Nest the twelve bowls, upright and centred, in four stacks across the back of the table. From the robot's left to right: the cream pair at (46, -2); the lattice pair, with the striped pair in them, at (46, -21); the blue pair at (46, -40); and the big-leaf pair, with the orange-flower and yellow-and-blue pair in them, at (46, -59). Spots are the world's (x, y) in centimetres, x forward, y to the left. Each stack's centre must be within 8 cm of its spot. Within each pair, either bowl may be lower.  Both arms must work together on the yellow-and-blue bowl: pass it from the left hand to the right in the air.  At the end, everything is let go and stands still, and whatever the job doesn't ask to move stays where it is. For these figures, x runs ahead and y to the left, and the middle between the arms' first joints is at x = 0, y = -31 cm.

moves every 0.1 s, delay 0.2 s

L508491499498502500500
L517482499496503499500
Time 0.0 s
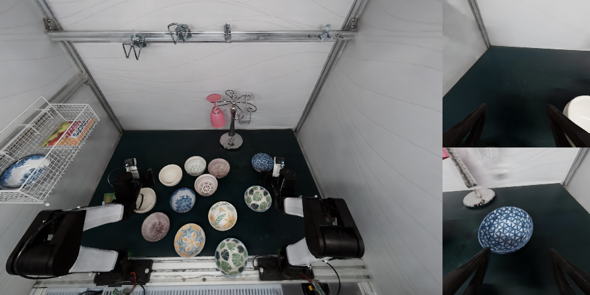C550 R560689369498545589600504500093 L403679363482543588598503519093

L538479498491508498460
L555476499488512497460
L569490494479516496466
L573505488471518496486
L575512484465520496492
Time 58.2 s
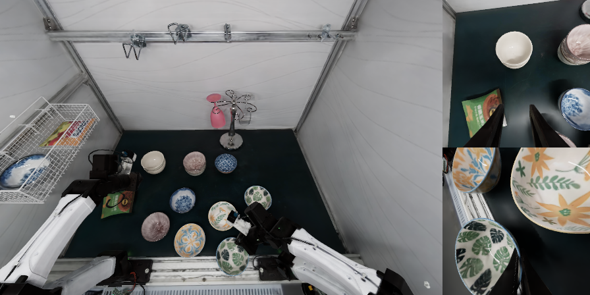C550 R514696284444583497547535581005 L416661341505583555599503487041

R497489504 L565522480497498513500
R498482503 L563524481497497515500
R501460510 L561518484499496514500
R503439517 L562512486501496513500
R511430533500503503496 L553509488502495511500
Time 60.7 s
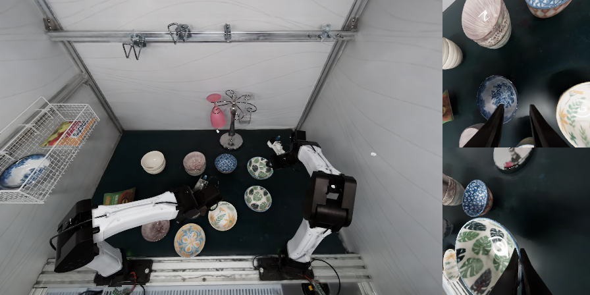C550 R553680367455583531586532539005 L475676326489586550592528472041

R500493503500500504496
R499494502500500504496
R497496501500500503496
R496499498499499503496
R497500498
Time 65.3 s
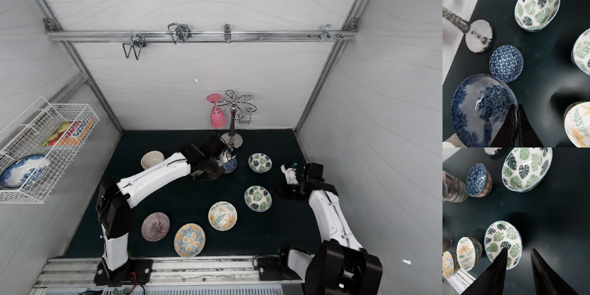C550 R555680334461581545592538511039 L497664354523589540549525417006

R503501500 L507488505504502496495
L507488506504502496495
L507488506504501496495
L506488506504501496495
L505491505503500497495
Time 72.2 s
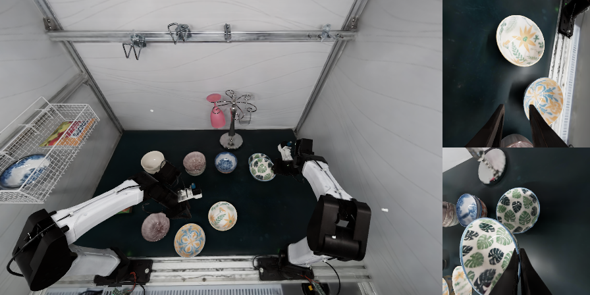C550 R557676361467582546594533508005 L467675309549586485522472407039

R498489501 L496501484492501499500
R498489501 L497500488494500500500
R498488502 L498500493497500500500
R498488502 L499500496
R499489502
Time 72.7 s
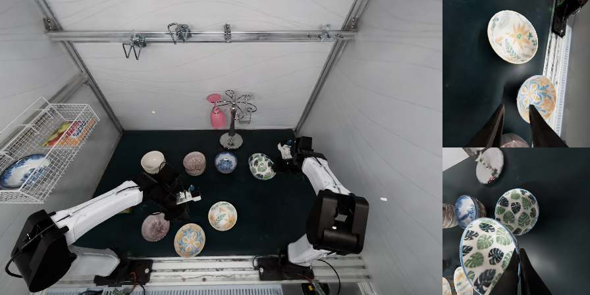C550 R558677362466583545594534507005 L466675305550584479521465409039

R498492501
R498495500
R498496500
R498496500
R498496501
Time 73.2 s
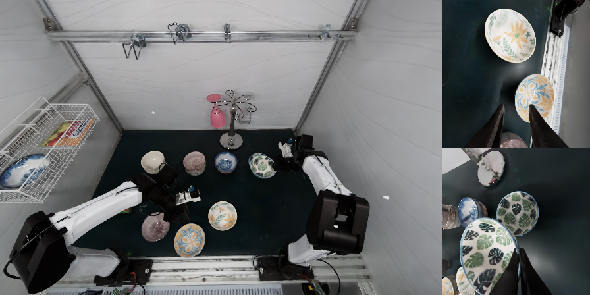C550 R558675363466583545594534507005 L466675304550584478521464409039

R499497501
R499497500
R499497501
R499497500
R499497500
R500497500
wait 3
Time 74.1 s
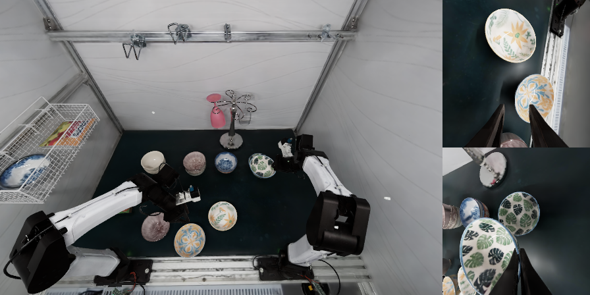C550 R557674363466582545593535507005 L466675305550584479521464409039

hold
R502501509 L500507499
R504501518 L501513497
R508506538499500502496 L502523493
R511516554497500503496 L504528492
R511533549495500504496 L505527493
R508545535495500503496 L506522497
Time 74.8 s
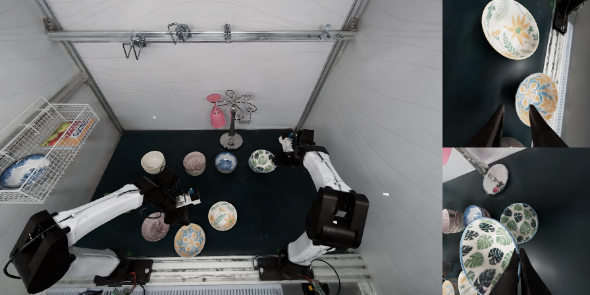C550 R558671371465580548593535509005 L466680303550584478522463409039

R505545516495500502496 L506515501503500498500
R505539509497501501496 L506512501
R504530506 L504508502501500499461
R504528503 L503506501500500500461
R503527500 L503504502500500500483
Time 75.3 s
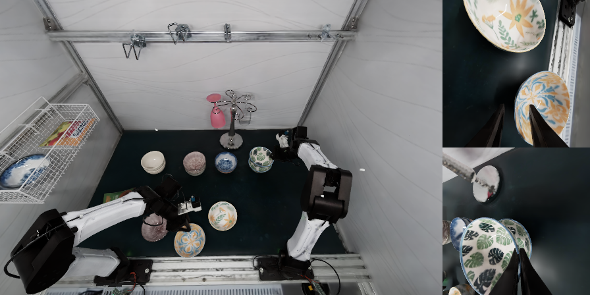C550 R560681382463581546592537509005 L467687300550584479521464409028

R503526498496501501496 L502502500
R503523497496501501496 L503502500
R502522496496501501496 L503502500
R502522496495501501496 L503492500
R502522495495501502496 L504481501
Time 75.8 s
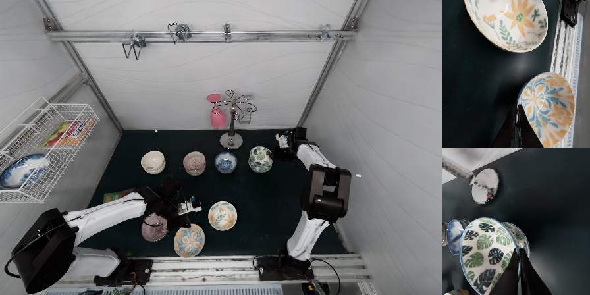C550 R560682384464580548593536510005 L467688300550584480521465409005

R502519496496501501496 L509461509499495500496
R502513496497501501496 L515443518499490499496
R501504499499500500523 L520441529500477499496
R501499502501500500523 L520449532499467499496
R501499501500500500517 L518464531498459500496
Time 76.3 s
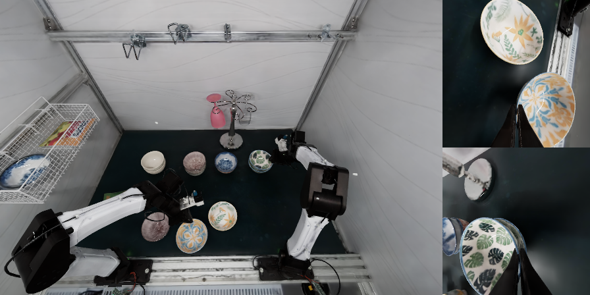C550 R560688382463581544592538507007 L470679305551584483526466410005

R502500500 L520471534498454499496
R506486499 L524472539501451498496
R509471499 L528469544504450496496
R505455489499501498500 L532470548506449495496
R497449476498501498500 L534474550506449495496
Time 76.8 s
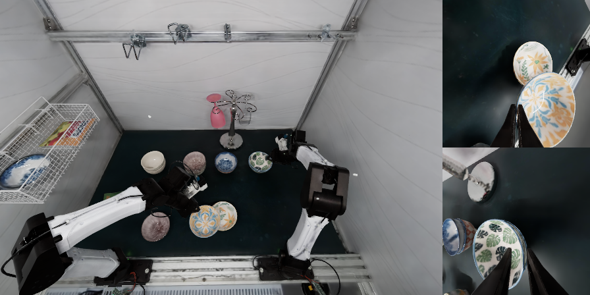C550 R561686383462580546592539508026 L478672313548587503565466432005

R477453453497503498513 L533478548506453495496
R463455440498505498513 L531478547507458494496
R452464430498507497507 L525476542507467494496
R449473429497509497500 L521475537508474494496
R454479433497512496500 L513476528507482494496
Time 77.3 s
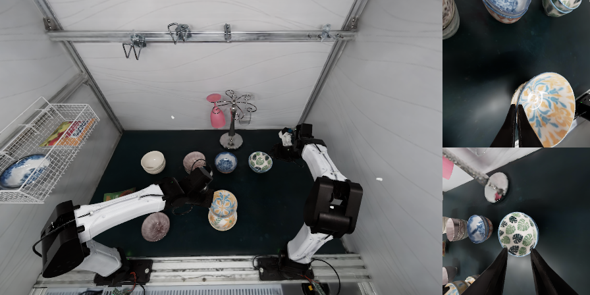C550 R555668373463579548592539506039 L491671325538589526591470472005

R459482434496514496500 L506479519507489495496
R462485436496515496500 L503481513506493496496
R465489436496516496500 L503481512506495496496
R472497443496516495500 L503481511506497497496
R480504451496516495500 L504481511506497497496
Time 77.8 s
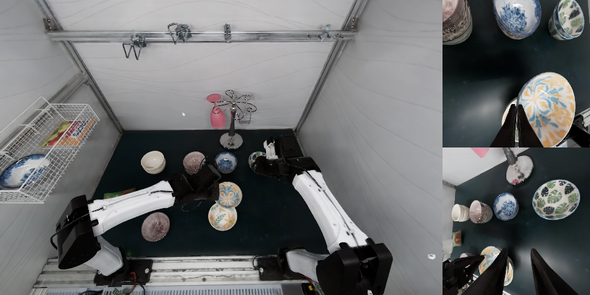C550 R530655347465579551592539503039 L494670331534588534594469486005

R493510466496515494500 L504482509506498497496
R501512477497514494500 L503486507504498497496
R509510488499512494500 L502492504503499498496
R512507495501509495500 L502493502
R513504498502507495500 L502493501
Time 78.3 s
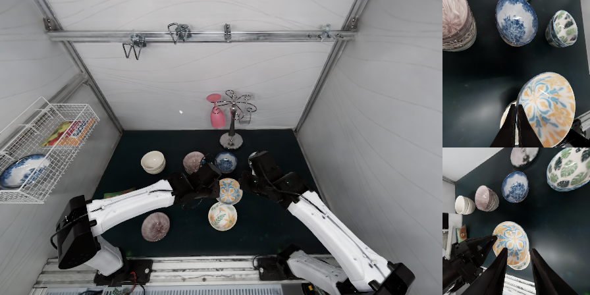C550 R518655330470581550592538494039 L495667333534586538594468488005

R511502498502505495500 L502494501
R510502499502503495500 L502494500
R509502498502503496500 L501495500
R508502498501502496500 L501495500
R505502498501501497500 L500497500
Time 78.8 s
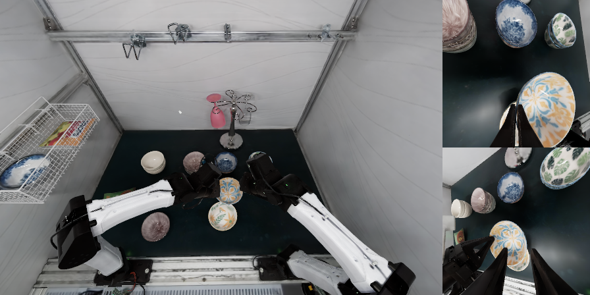C550 R519656330474582551592536489039 L495666334534585539594468488005

R503501499
hold
hold
hold
hold
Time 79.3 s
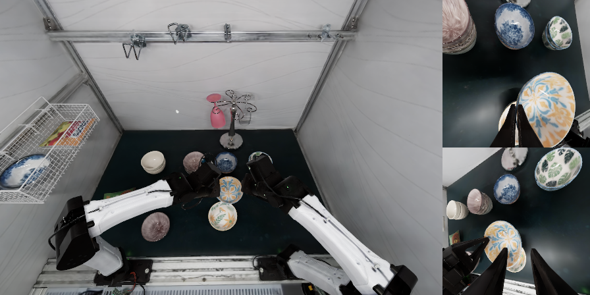C550 R521656329477582553593534488039 L495665334536584540593467487005

hold
R500508502
R500516503
R495526505502500500500
R489529507504499500500
R486523510505500502500
R485516511506500503500
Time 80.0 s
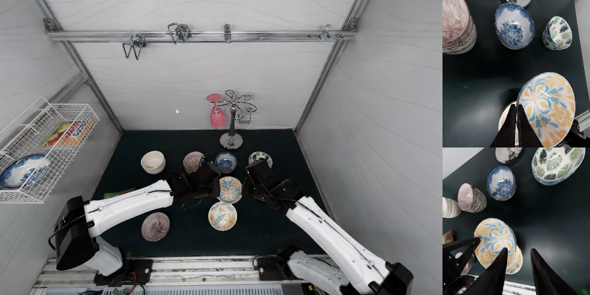C550 R522664328479584550594531487039 L495665334536584540593467487005

R487508513506501503500
R489507512504502503500
R492503510503502502461
R494500508503502502461
R496499506502501502483
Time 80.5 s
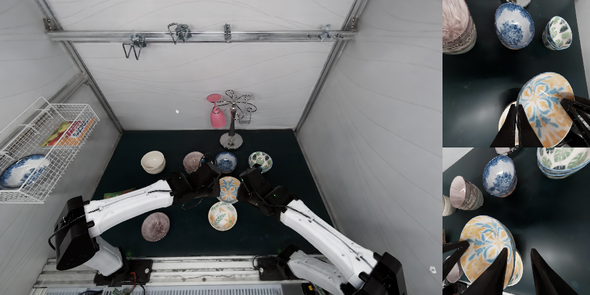C550 R519672329479583552594531489028 L495665334536584540593467487005

R499501504501500500495 L499502498
R499501504501500500495 L499502498
R499501504501500500495 L499502498
R499501504 L499502498
R499501504 L500502498
R499500503 L500502498
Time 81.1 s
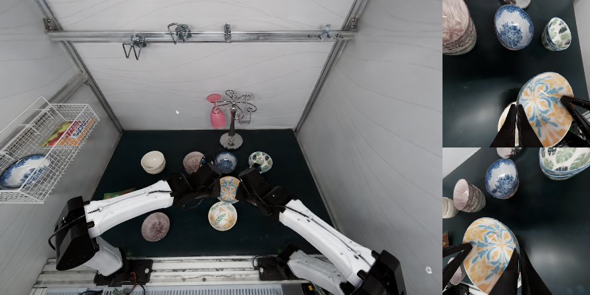C550 R517671330478582553594533489006 L496665334535584541593467487005

R500500502 L500502498
L501502497
L501502497
L501502497
L501502498
L501501498
L501501498
L501501498
L501501498
L501501498
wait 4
L500501499499501500523
L500501499499501500523
L496487501500500501517
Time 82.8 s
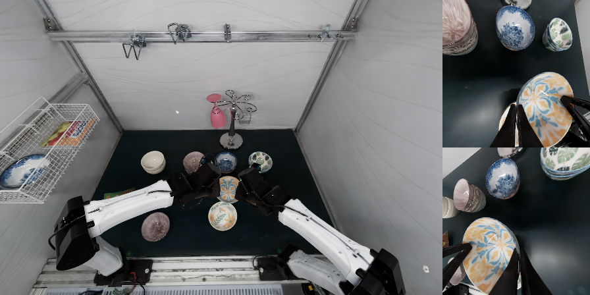C550 R517672330478581554594533489005 L495665334535584541594467487007

R495495500500500503495 L489473507503497503500
R494494499500500504495 L477454508504497503500
R494495499500500504495 L466442507505497504500
R499494505500500504495 L441465498505499506514
R505494511500500503495 L424493489504501508514
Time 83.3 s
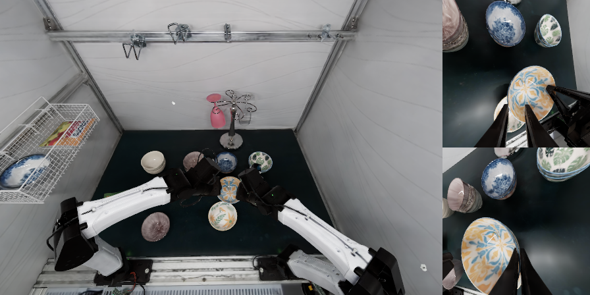C550 R519673331480582554595530489005 L496656332541584535591461485026

R517493526500499503495 L413523480502504511508
R525492538501498502495 L415536478502506513500
R532489549501495503495 L421536480503509512500
R532488554502491503496 L424534480504510511500
R531487555502489503496 L424535479504511510500
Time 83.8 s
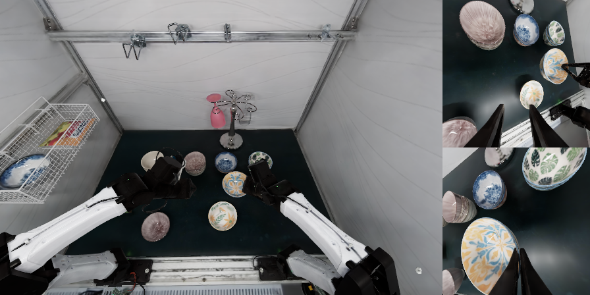C550 R528674339483583553594531482005 L469652325542583536591462482040

R529488554502487503496 L425538477503512510500
R521490545502487504495 L427542475502513510500
R517492538502488504496 L430543473501515510500
R508494525501489504496 L441540473500515509500
R502495517501490504496 L451536473499516508500
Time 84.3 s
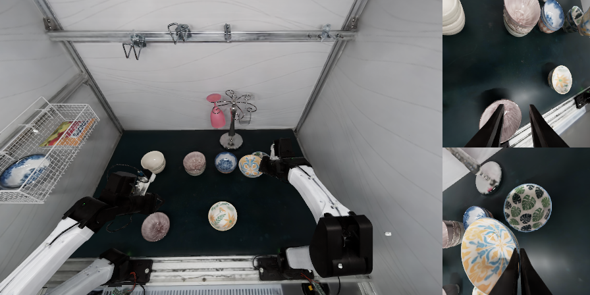C550 R546672361482583552594531483005 L438663317541583537591467476040

R496495507500492503496 L468527476499516507500
R493496501499494503496 L478520480498514505500
R491497499499495504496 L490514484498512504500
R492498498498496504496 L496512488497509503500
R492499498498496504496 L498511490496506503500
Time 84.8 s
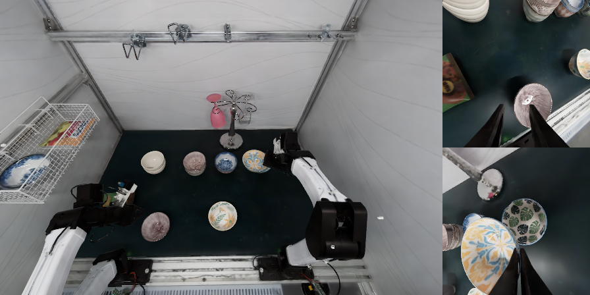C550 R549671367479582553594531489005 L420671311539584537590472468040

R492499498498496504496 L498511491495503503500
R493499498499497503496 L497511492495501503500
R496499498499498502496 L496511493494501503500
R498500498 L496511494495500503500
L496509495496500503500
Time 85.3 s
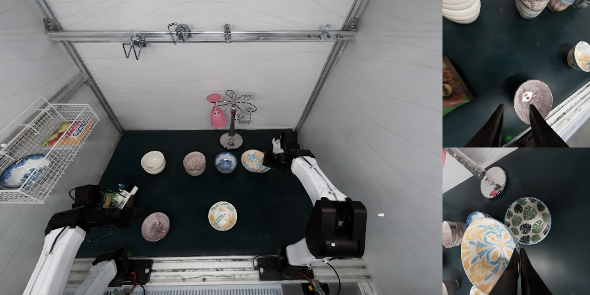C550 R548670367476582552594533491005 L420671309542584536588473461040

L496506497498499503500
L496502499
L497500500
hold
hold
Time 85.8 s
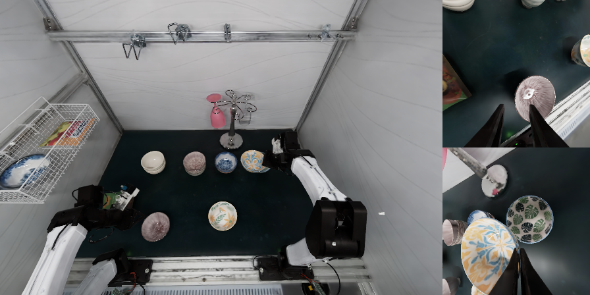C550 R547670366475582551594534492005 L420674308540586531588473462040

hold
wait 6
R506500507 L502504500
R512500513 L503509499
R527504527500500501496 L507522497
R537508536499499503496 L509533497
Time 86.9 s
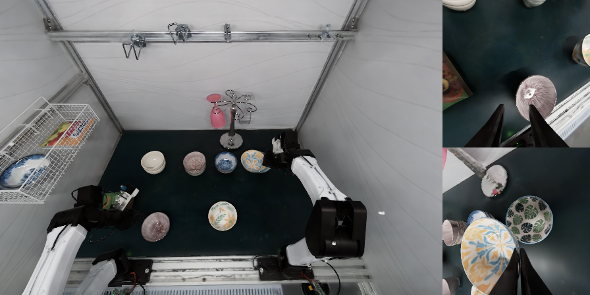C550 R548670367475582551594534491005 L419674308539586532589473462040

R533520532499498503496 L509534499
R522531523499497503496 L506529503
R505532508499496502496 L503519507503498500500
R495528505501495502496 L502514508503498500500
R494522502502496502496 L501507507503498500460
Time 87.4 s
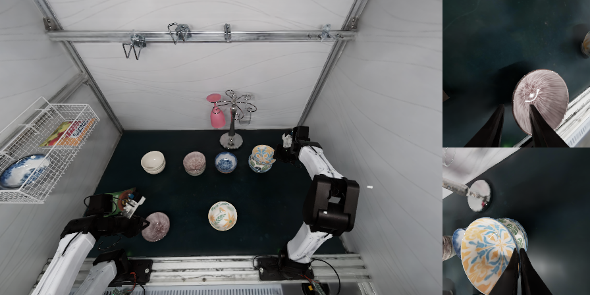C550 R563677379476583550593534487005 L423686304540587529588472462040

R494520500501497502496 L501504506502499501460
R494515500500498502496 L500502505502499501482
R494511499 L501502503
R494508498 L501501503
R495508497 L501502503
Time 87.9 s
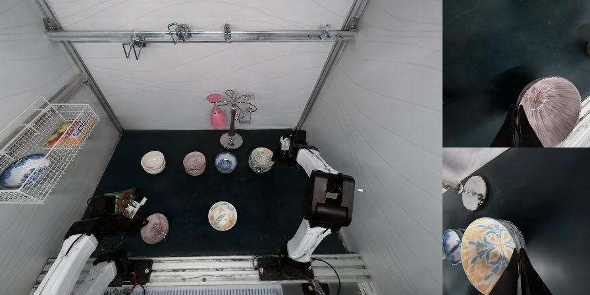C550 R563682381475582551593535490005 L423688305539587531589473462005

R494508496499498502496 L502496505
R495508496 L503491507
R496506497 L509476520
R498503499 L513462533
R498500500500499501523 L520449552502499499496
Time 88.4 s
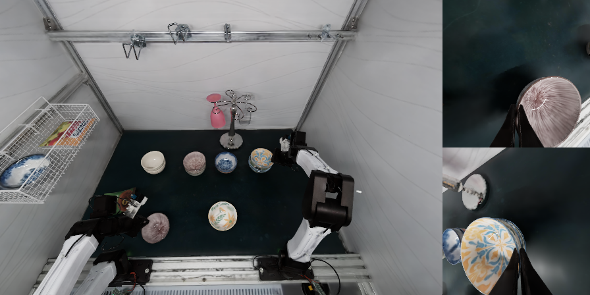C550 R562684380474582551593536490005 L424688306539587531589474462005

R499500500500500500523 L522445563503498498496
R500500499500500500517 L525449568504498498496
R501502497 L526453569504499498496
R504490496 L528456570504499498496
R507478496 L529459571504500498496
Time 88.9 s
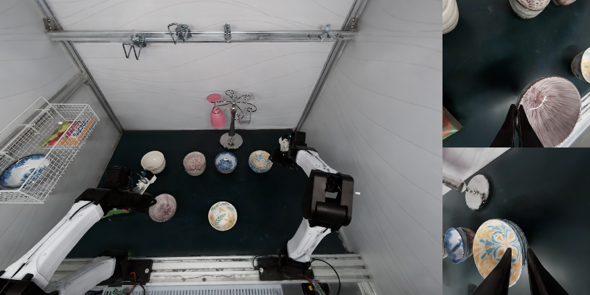C550 R561684381472581552592538492027 L432674324539588526588474459005

R507460489498499499500 L529465570503500498496
R505444483500497498500 L529469567503501498496
R487454463500492499513 L525477557
R469469445500487499513 L522482547
R454489434498482499507 L515487532
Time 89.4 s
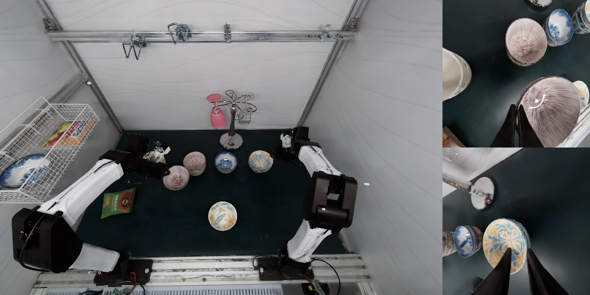C550 R561675379471581551593537494030 L443662353540587528587475457005

R445504431496479499500 L512490523500500499496
R444510435497477499500 L507491512
R447512438498477499500 L505491506
R449511439500477499500 L503491503
R450511440500477499500 L503490504
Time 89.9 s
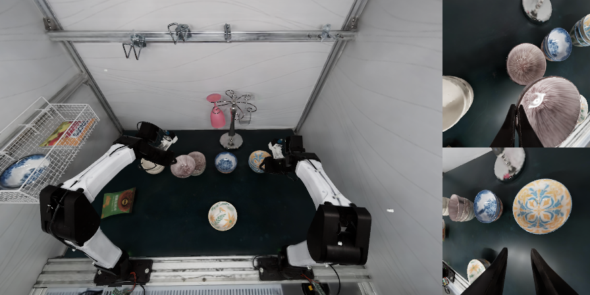C550 R543671355460581542592536517039 L448661363540588528587475457005

R452512442501479499500 L504490505
R453512446501481499500 L503491505
R461513454501486499500 L503495502
R468512463502491499500
R481511477502498498500
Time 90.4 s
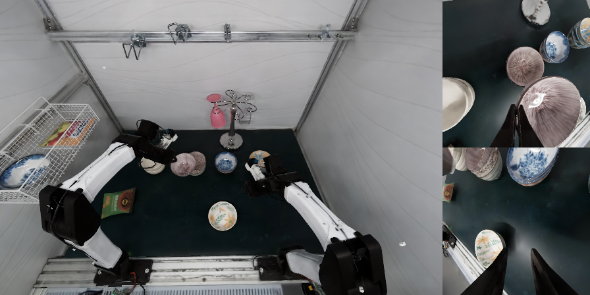C550 R521677330449582527581536545039 L448659364540587529587475457005

R489510486502502498500
R497505498502504498500
R502502502502505498500
R504499505502505498500
R505500503502504498500
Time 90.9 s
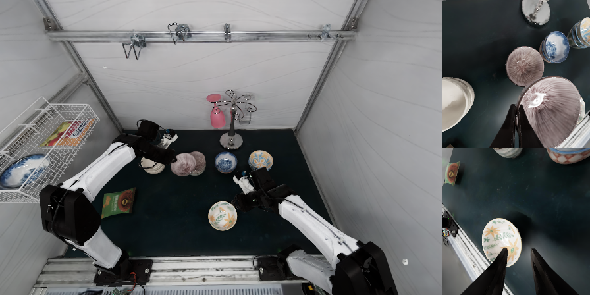C550 R513681320447582522577536552039 L449659364540587528587475457005

R504500502501503498500
R505500501501502498500
R504500500
R503500500
R502501499
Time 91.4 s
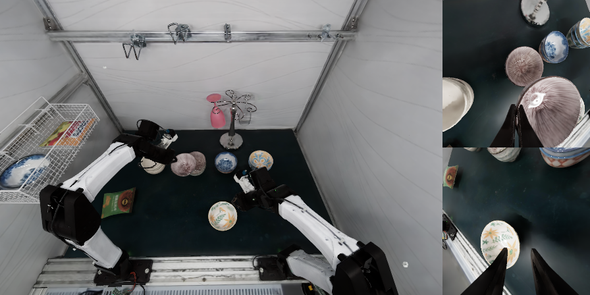C550 R513681321448582525579535551039 L449659364540587528586474457005

R501502498
R501502498
R501501498
hold
hold
hold
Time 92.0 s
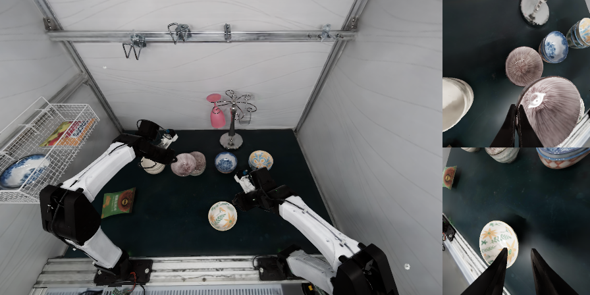C550 R514681321449582526579534550039 L449659364540587528586474457005

hold
hold
hold
R496505501 L503500509500500499496
R493511501 L507500517501500498496
R489522499 L516504538502500496496
